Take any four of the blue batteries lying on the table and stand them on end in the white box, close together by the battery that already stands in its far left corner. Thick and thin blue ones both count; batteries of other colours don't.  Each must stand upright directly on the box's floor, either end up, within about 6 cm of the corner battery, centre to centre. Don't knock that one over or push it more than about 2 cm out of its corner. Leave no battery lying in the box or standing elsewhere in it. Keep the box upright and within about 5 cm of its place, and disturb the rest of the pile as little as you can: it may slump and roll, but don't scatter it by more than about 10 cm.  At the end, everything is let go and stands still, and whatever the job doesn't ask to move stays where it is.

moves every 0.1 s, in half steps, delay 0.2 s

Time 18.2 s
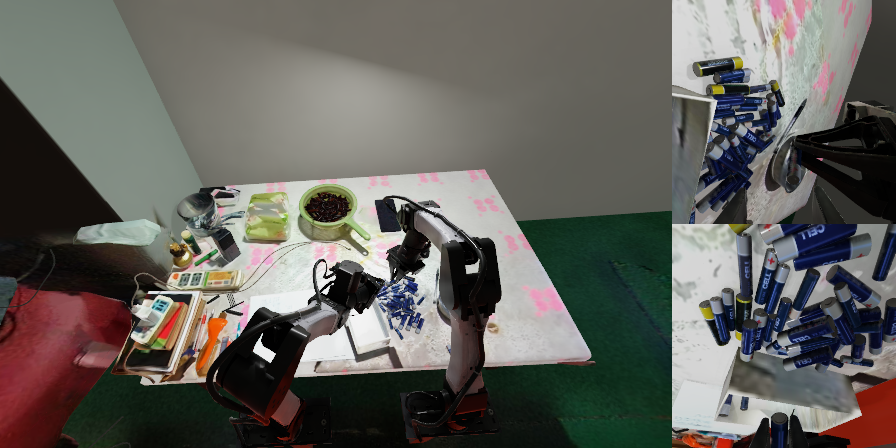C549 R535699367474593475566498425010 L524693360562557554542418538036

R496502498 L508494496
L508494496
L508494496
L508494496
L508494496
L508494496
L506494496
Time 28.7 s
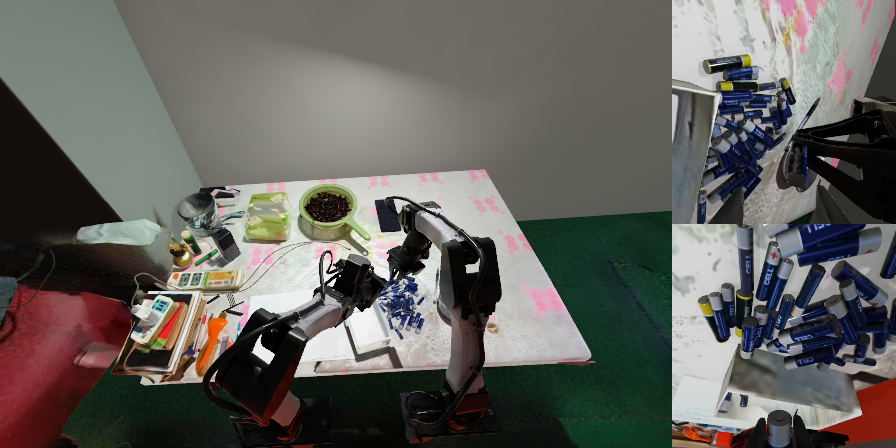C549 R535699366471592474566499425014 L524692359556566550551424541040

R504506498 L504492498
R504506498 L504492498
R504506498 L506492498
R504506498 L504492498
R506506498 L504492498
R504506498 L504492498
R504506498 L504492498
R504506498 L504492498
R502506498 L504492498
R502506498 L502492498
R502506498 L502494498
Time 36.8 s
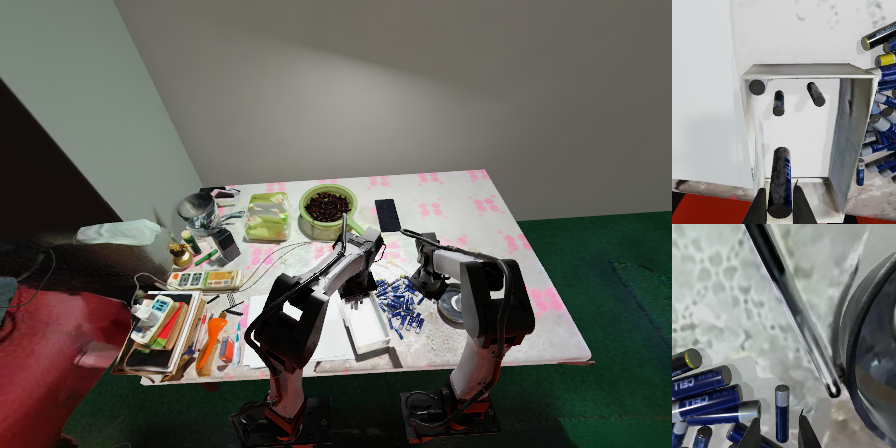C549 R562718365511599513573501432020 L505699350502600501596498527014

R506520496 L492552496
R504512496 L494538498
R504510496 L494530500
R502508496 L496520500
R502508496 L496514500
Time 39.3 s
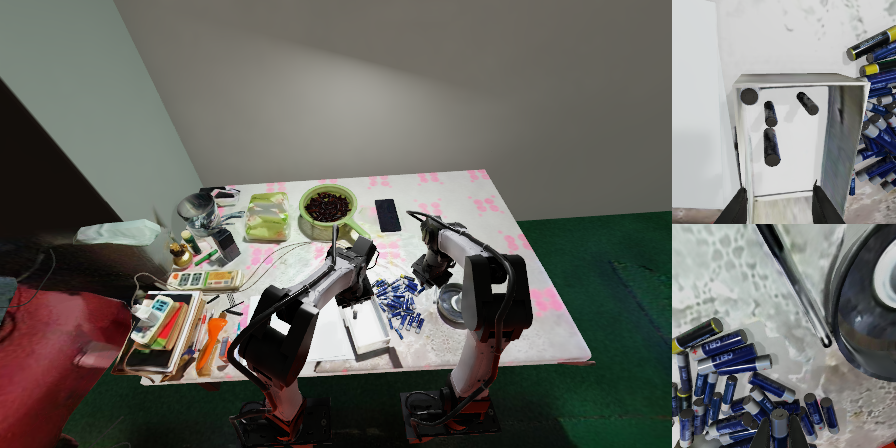C549 R555704365493599492566499425010 L507696352518597517593477530036

R379462512469534559500 L601430519514486415500
R403462512476530551490 L586482508501490436500
R417462510480524543490 L566522495488494455500
R454480506489514526504 L542530494487496477500
R484502499496506510500 L524530493488496489500
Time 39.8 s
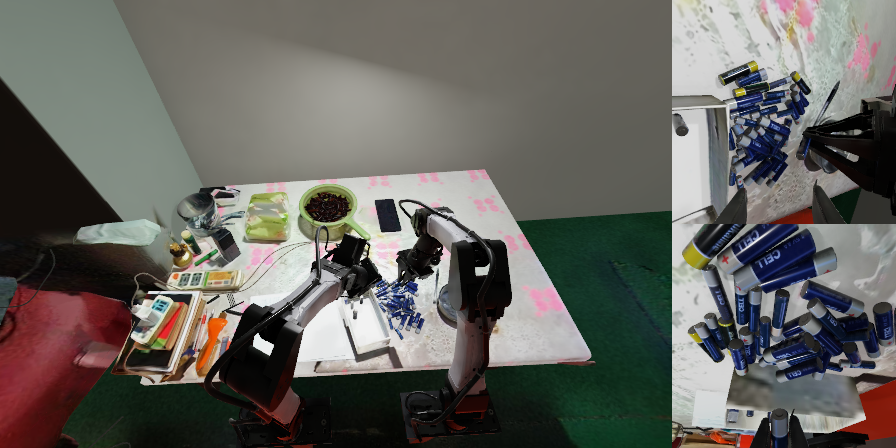C549 R538700366462589476551499414010 L522687361556574537568433531036

R494504498498502504490 L514510495494498494500
R494502496 L510496496
R492498498498500502504 L508496496
R492498498 L506496494
R492498500500500502490 L506496494
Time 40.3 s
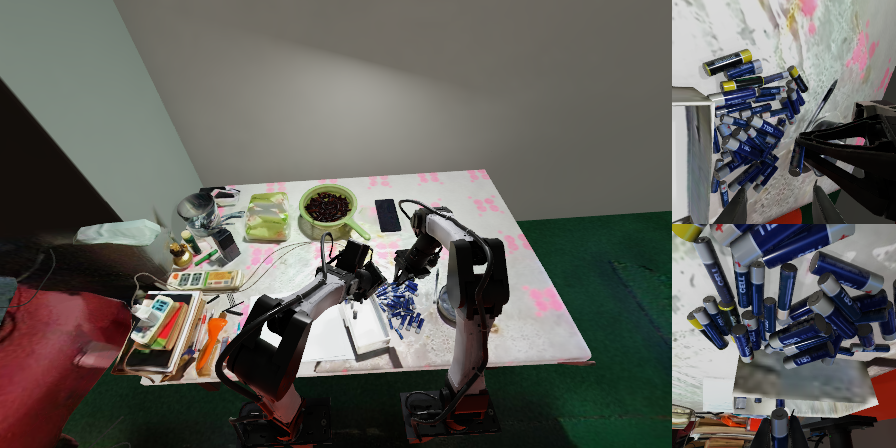C549 R537701365459588475550498413010 L524692361558574535565433536036

R492498500 L508496494
R492498500498500502504 L508494496
R494498498 L508494496
R494498500500502502490 L508494496
R494498502 L508494496
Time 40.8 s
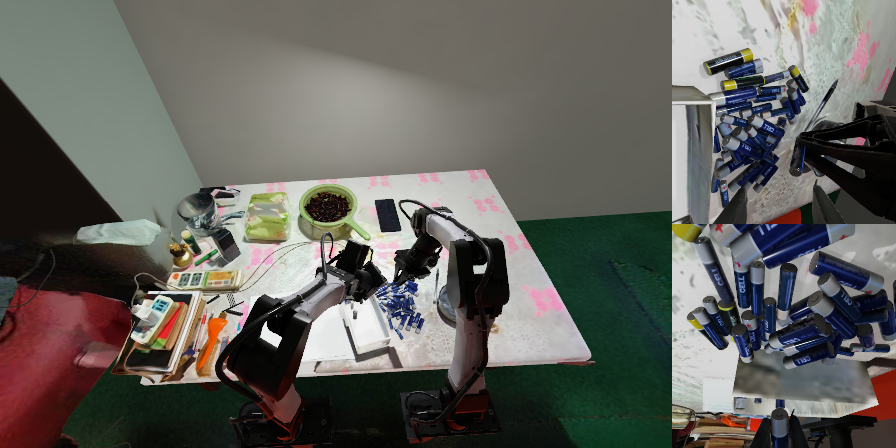C549 R537701365459588475550498413010 L524692361557574535565433536036

R492498500500500502504 L508494496
R492496500 L506494496
R494496500500500502490 L506494498
R494496500 L504494498
R494496500500502502504 L504494498
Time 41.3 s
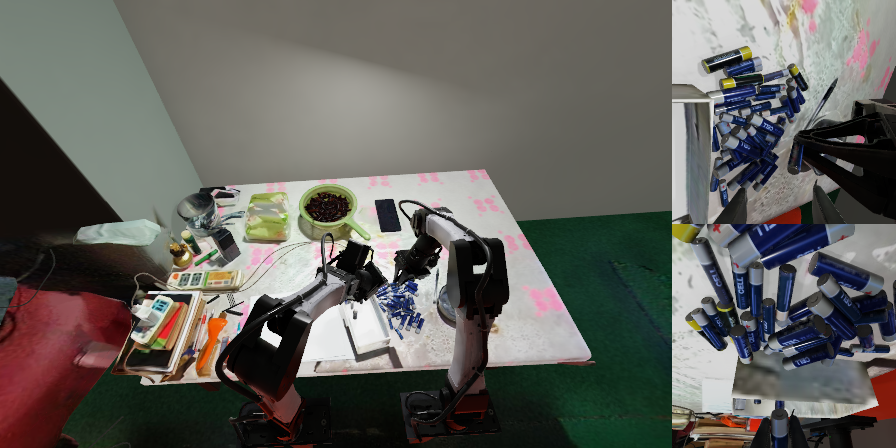C549 R537701365459588474550498413010 L525692361558574534565433536036

R492496500 L504496498
R492496498498500502490 L504494500
R492494498 L502496500
R494496502500500502504 L502496498
R494496502 L502496498
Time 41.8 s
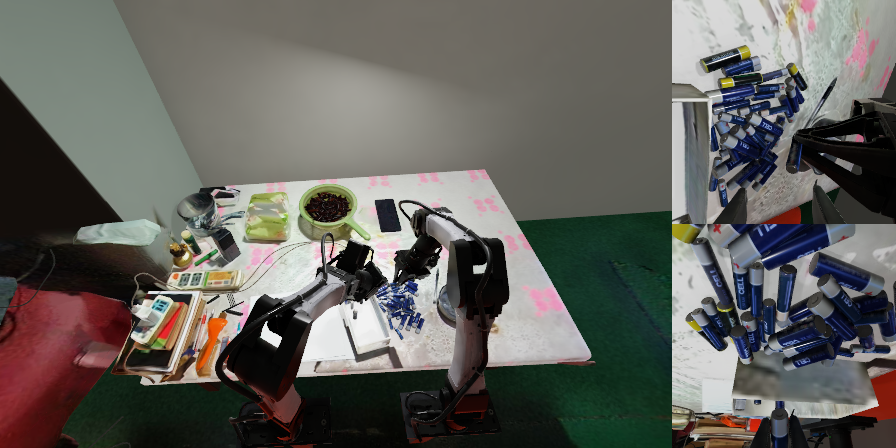C549 R537701365459588475550498413010 L525692361558574534565433535036

R494496502500502502490 L502496500
R492496502 L502496498
R492496502 L502496500
R482492493496500508491
R473488487493500514491 L502498502
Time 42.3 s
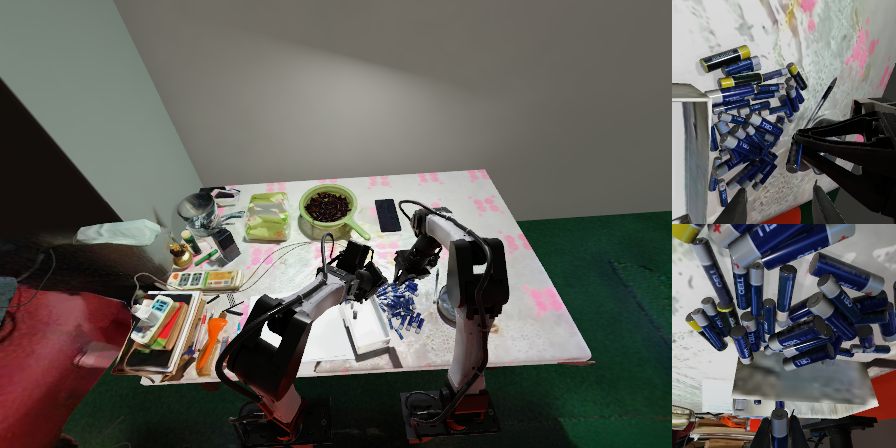C549 R537701365459588475550498413010 L525692361558574534565433535036

R461480486493500522491 L502496504502500498500
R449474482491502530491 L504494506
R449472482489502530491 L502494504
R451470482489502530491 L502494504
R457474484491500524491 L502494504502500498486
R461476486493500522491 L502494504502500498486
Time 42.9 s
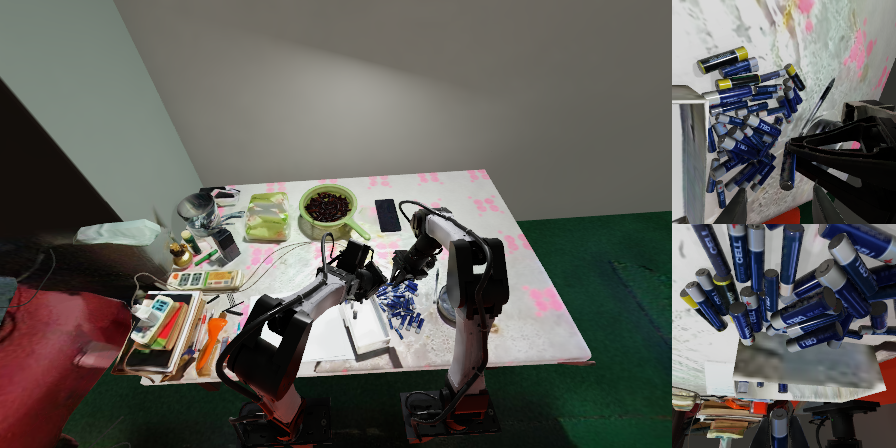C549 R532698363449582472548500412010 L525692361558573535564432535036

R476486495497500512491 L502494502502500500477
R492496504502500506491 L500496502502500500484
R494496504502500504504 L500496502502500500495
R494496502
R492496500500498504520
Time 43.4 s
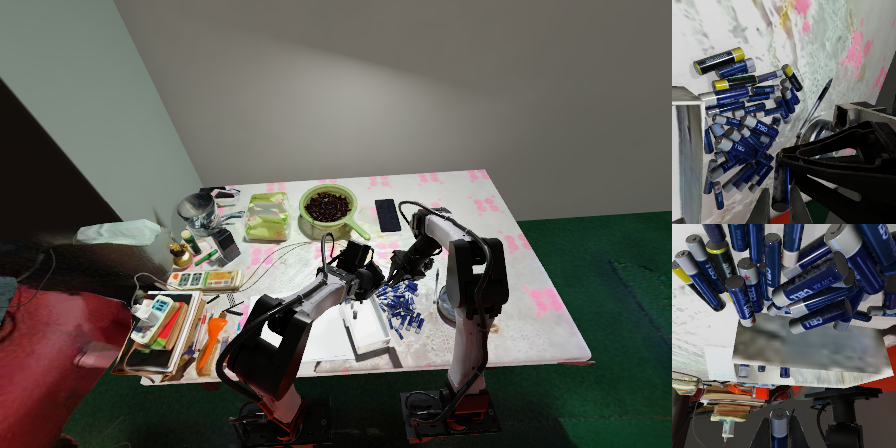C549 R530697363446579471548501412010 L526691361559573535564431535010

R492496500500498504520
R492496502500500504512
R492496502
R492496502
R492496502
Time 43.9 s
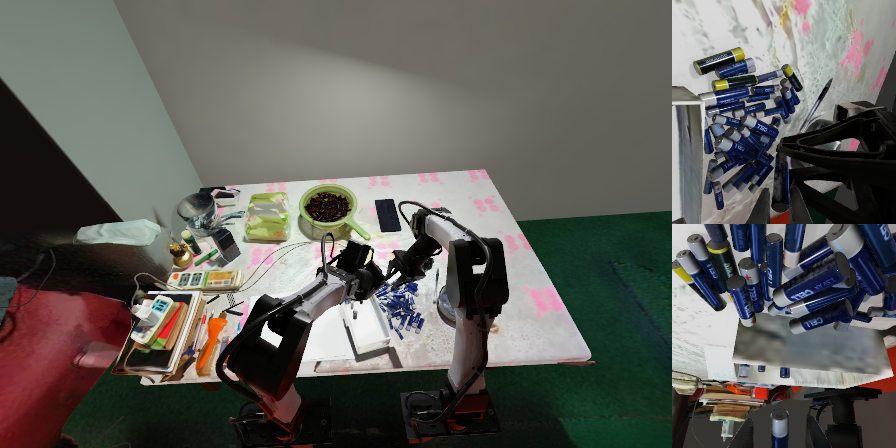C549 R530697363446579471549501413029 L526691361559573535564431535010

R519482523506496492500 L496482504497504512500
R550466542511494482500 L494468504495510522500
R587464564518490465500 L483452511494516538500
R615472571522486453500 L471450515496522548500
R599482557518486457500 L455470512493526558500
R576486540514488465500 L449486514491528562500
R545502514505492478500 L451504518491528560500
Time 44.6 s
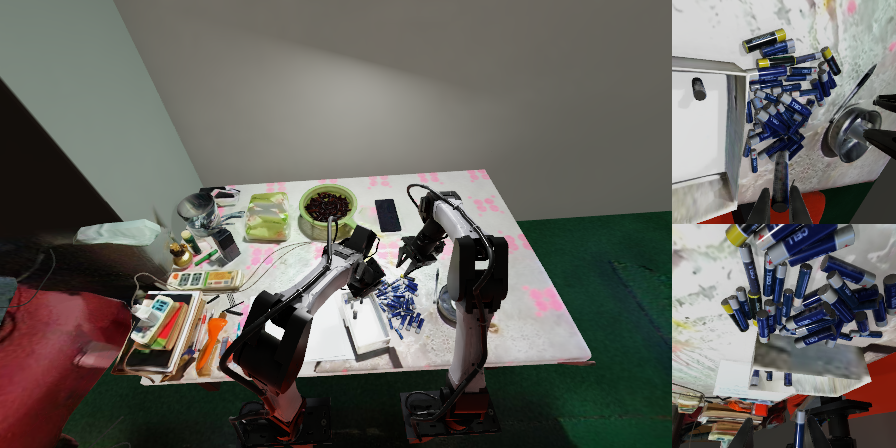C549 R544691374462589476552499415029 L519687355538591515582459540010

R524518495499494486500 L455518520491526558500
R514518491496496492500 L469524523496522544500
R510514490496498496500 L483526523501516532500
R508506496 L489524518503512518500
R506504498 L492524508503508512500
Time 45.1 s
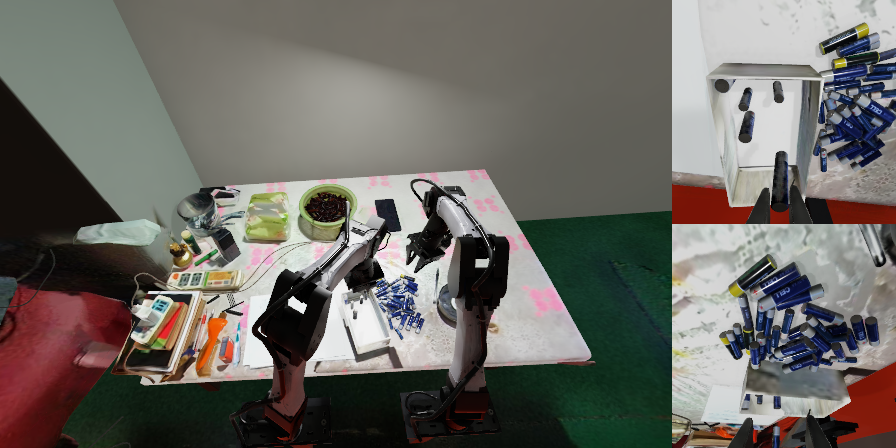C549 R549693374470592475555495417029 L511692355507600500595494530010

R506504498 L492516506502504508500
R506504498 L492514502500500506500
R506504498 L494512500
R506504498 L494512500
R506504498 L494512500
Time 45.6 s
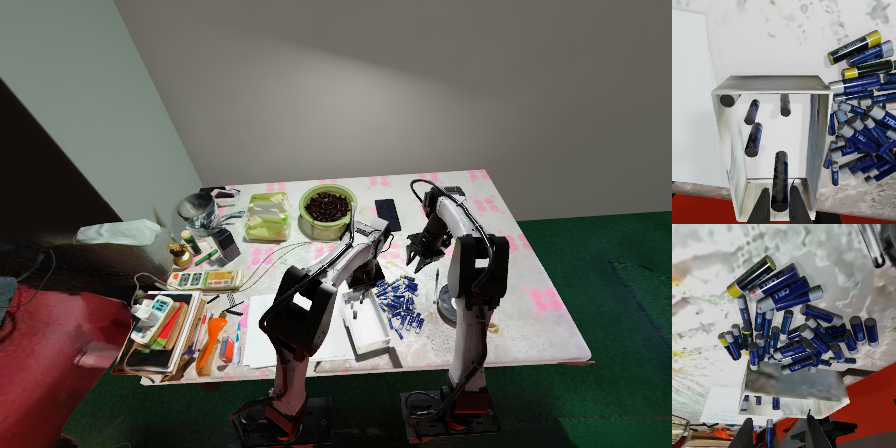C549 R549693374470592475555495417029 L511694356503600501596497528010

R506504498 L494512500
R504502498 L494512500
L494512500
L496510500
L496506500
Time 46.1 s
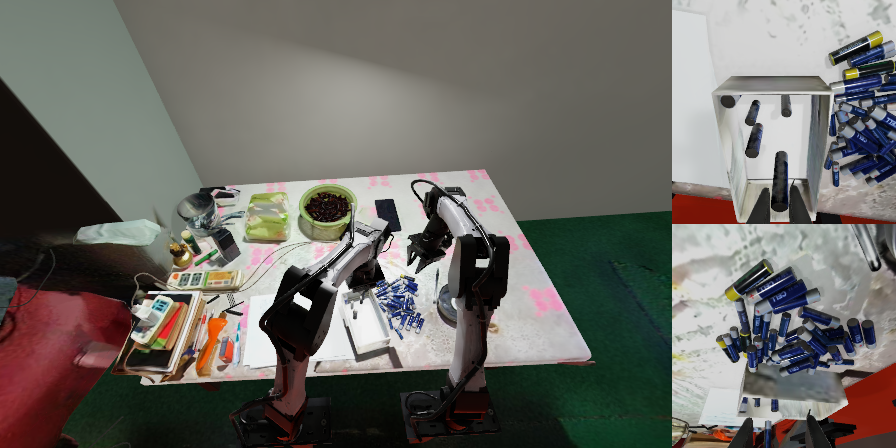C549 R549693374470592475555495417029 L511694356502600500596498528010

hold
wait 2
L494520502
L490536506498504500500
L490554502
L492562502
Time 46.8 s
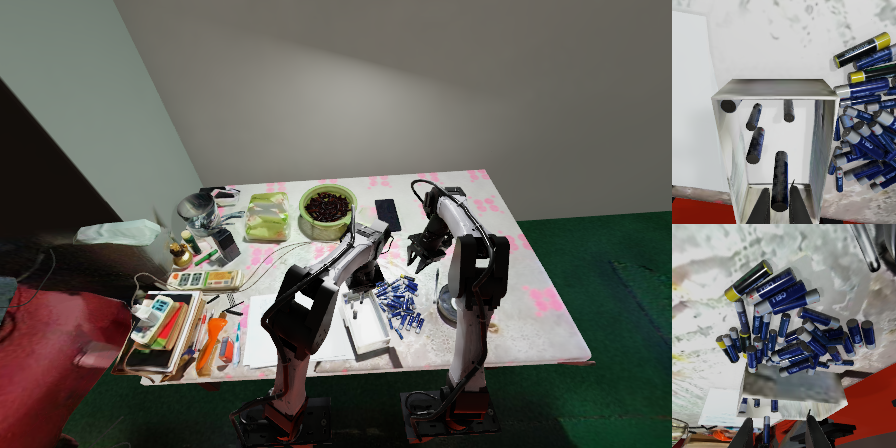C549 R549693374471592475555495417029 L510697356501600500596499528010

L492560500
L492552500
L492538502
L492530502
L494520504
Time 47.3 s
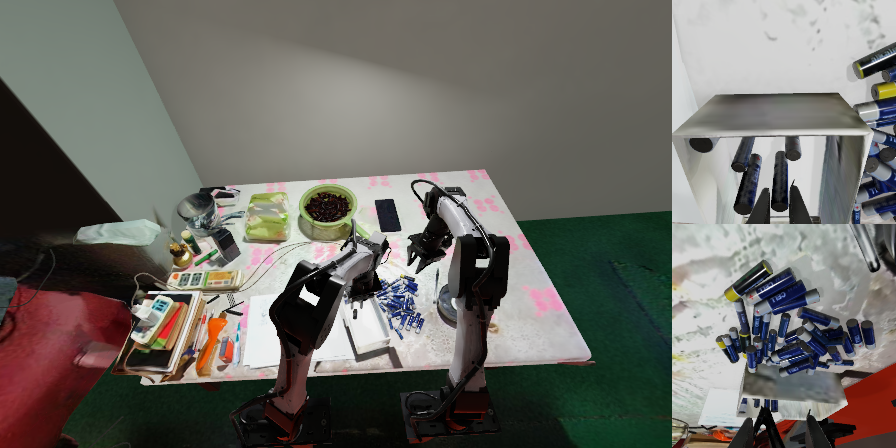C549 R549693374471592475555495417029 L510710356501600499597500526010

L494514504
L498506502
L502502502
hold
hold
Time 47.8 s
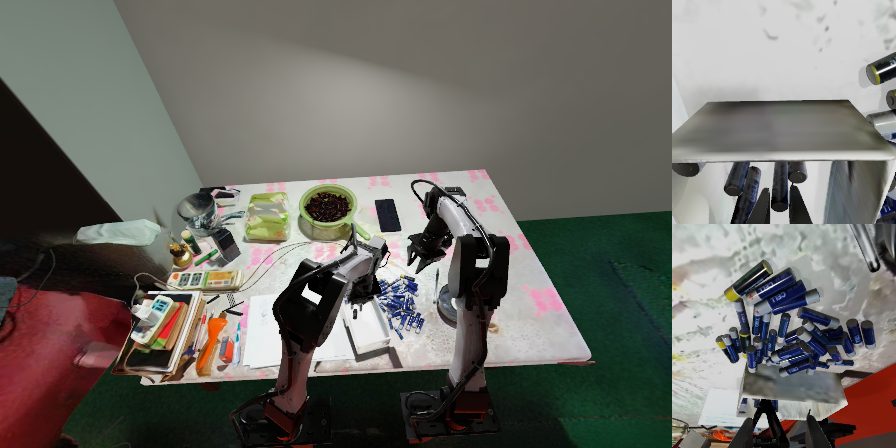C549 R549693374471592475555495417029 L510712356500600499597500526010

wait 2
L500500502500500500510
L500498500500500500510
L500498500500500500507
hold
L502474502506500496500
L502452504512500493500
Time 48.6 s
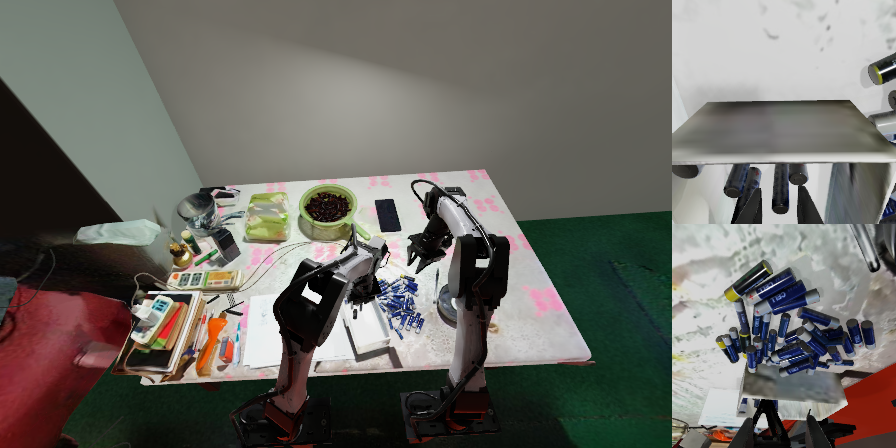C549 R549693374471592475555495417029 L510713355500600499597500526019

L500432502516500491500
L500412502523500487500
L504410506512500493500
L506418510500500500500
L511404519496500502500
L517386527498500502500
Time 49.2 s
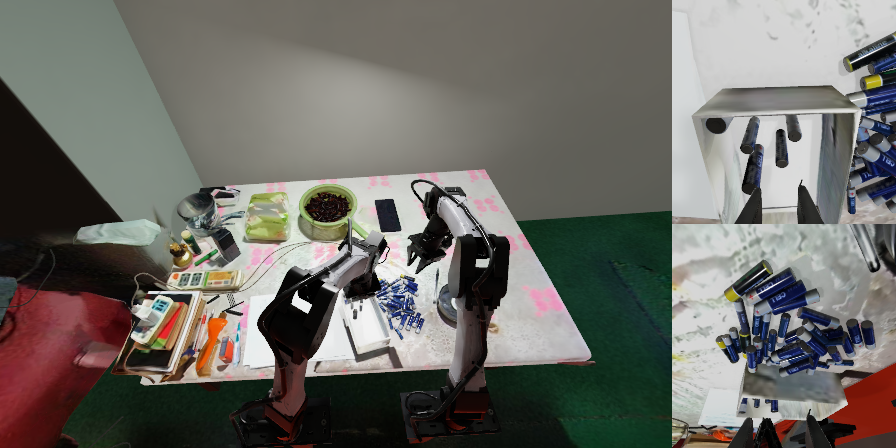C549 R549693374471592475555495417029 L509701353502600501597498526019

L511442519
L507508514504500498500
L500528502
L494522492
L496506496
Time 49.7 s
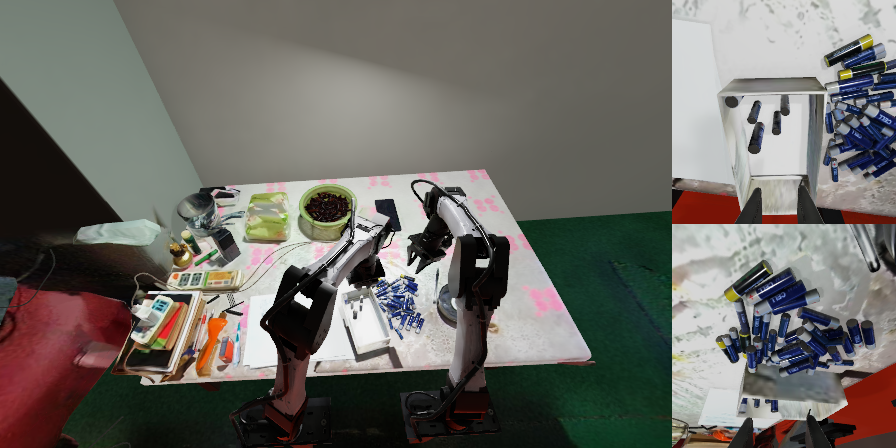C549 R549693374471592475555495417029 L510693356501600499597499526019

hold
hold
hold
hold
hold
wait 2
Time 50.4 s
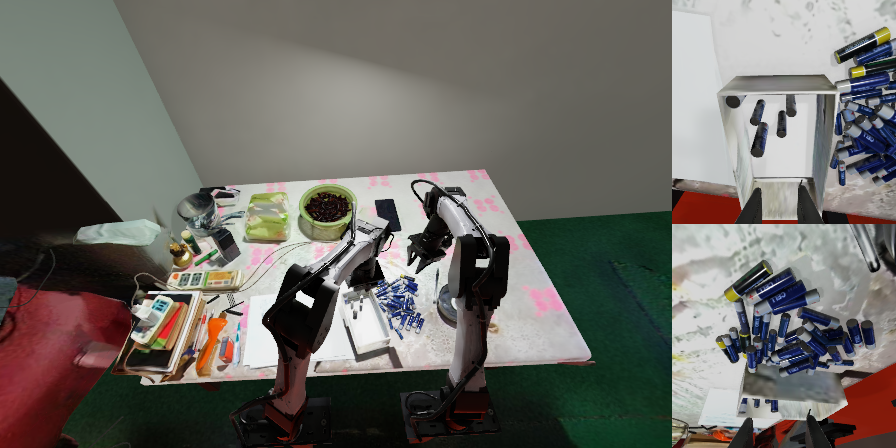C549 R549693374471592475555495417029 L510694356500600498597500526019

hold
hold
hold
hold
hold
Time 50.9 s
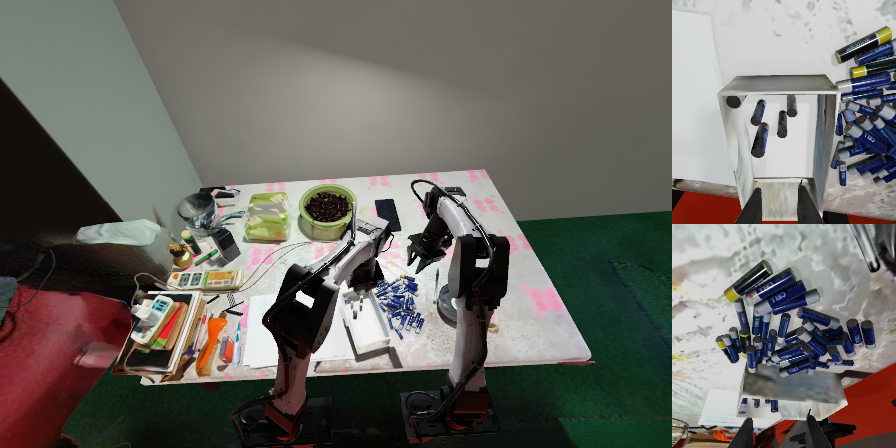C549 R549693374471592475555495417029 L510694356500600498597501526019

hold
hold
hold
hold
hold
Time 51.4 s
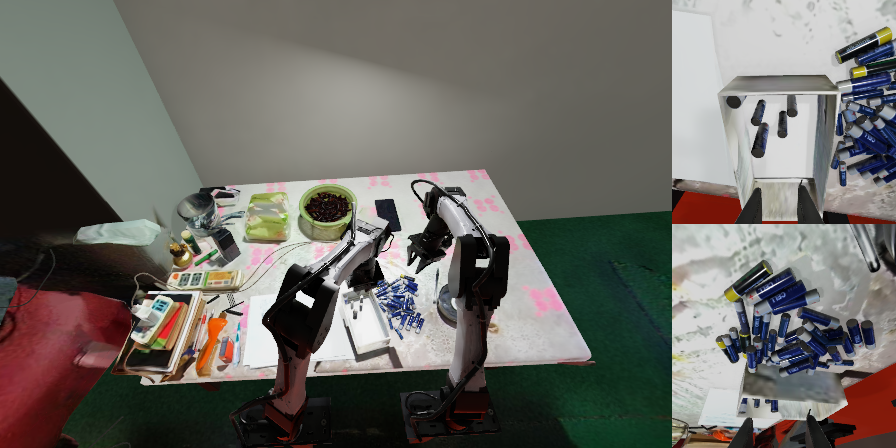C549 R549693374471592475555495417029 L510694356500600498597501526019

hold
